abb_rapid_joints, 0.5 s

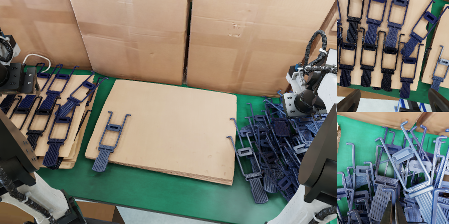R joints -15 103 79 -45 -5 -27, 406 -321 112, 38 0 -93, 21 -97 9, 4. L joints 41 88 91 -77 9 26, 261 421 229, 32 7 -94, 23 -97 1, 94. Camera -111 -32 728, 59 10 -80, 16 -99 0
T_ROB_R: MoveAbsJ [-14.6,102.5,79.3,-45.1,-5.3,-26.9], vmax, fine, tool0;
T_ROB_R: g_MoveTo 4.5;
T_ROB_L: MoveAbsJ [41.0,87.8,91.5,-76.6,9.4,26.5], vmax, fine, tool0;
T_ROB_L: g_MoveTo 94.0;

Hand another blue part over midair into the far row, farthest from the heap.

T_ROB_R: MoveAbsJ [-14.7,100.0,81.2,-47.5,-5.4,-26.9], vmax, fine, tool0;
T_ROB_R: g_MoveTo 0.0;
